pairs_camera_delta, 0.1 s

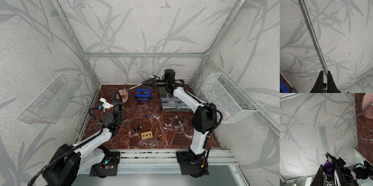R 35 -74 674, -99 -1 14, 8 79 60, 17. L -151 -1 600, -8 -94 32, 27 -33 -91, 5. Camera 798, -1 -63 -77

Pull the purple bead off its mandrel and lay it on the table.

R: position x=+4 y=+0 z=+9 rotation rx=-1.0 ry=-0.6 rz=-1.4 grip=-17 | L: position x=+0 y=+0 z=+0 rotation rx=+0.0 ry=+0.0 rz=+0.1 grip=-5
